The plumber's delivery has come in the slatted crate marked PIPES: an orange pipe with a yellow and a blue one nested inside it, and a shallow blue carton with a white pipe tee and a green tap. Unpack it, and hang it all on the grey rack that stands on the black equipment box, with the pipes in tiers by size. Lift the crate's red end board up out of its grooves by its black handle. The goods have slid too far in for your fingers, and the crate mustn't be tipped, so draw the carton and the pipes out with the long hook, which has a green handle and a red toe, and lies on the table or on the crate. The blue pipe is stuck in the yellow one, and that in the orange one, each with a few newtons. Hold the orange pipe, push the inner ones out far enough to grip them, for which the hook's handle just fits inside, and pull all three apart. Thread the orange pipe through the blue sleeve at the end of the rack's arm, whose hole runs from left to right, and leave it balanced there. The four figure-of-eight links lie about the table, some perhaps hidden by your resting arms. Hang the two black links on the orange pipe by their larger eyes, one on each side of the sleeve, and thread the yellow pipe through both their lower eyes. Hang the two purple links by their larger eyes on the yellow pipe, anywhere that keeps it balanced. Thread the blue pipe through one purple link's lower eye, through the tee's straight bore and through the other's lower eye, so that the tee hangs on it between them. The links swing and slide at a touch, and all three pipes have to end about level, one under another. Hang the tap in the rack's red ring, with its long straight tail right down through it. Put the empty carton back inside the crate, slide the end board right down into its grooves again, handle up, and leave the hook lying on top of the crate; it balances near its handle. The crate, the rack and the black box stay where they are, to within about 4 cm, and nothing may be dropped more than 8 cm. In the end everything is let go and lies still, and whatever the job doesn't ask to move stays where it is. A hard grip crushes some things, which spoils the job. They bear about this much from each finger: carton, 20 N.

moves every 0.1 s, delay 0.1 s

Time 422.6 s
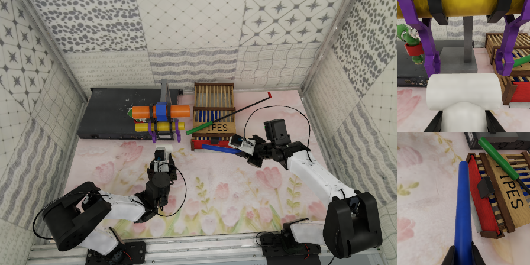C555 R532698365433564537516464592019 L464699365496519598600504504042

R485467539562461510490
R478473531554468509490
R472478525546473508490
R464479512532479507490
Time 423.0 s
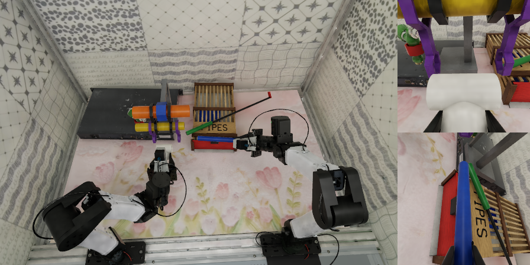C555 R531700378420544541497430571019 L464699365496519598600504504042

R461478502521484507490
R466476495514487506490
R477479494510490506490
R487483496507493506490
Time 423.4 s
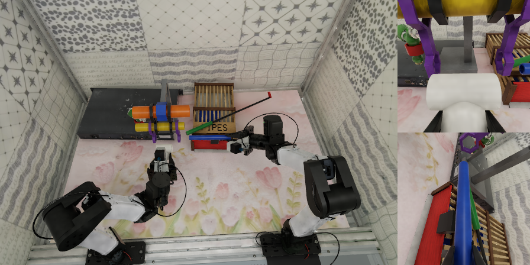C555 R524699379416538539493421561019 L464699365496519598600504504042

R490485496506494506490
R490486495505494505490
R490488494504494505490
R490489494503494505490
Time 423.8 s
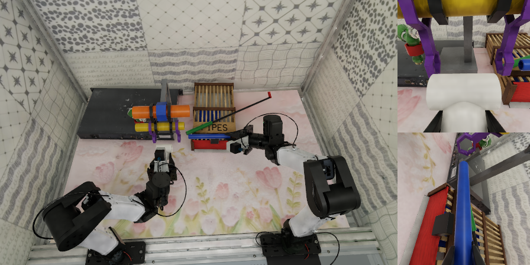C555 R523698379415535539493419558019 L464699365496519598600504504042

R492491494502494504490
R495494495501496503490
R497497497
R499499499
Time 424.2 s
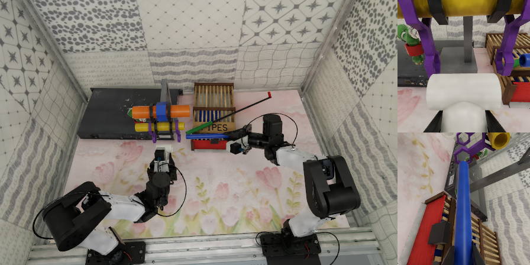C555 R521695378412531536494418556019 L464699365496519598600504504042

hold
hold
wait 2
R492503503499499500490 L503500508500501499490
R485506505 L505499516500502498490
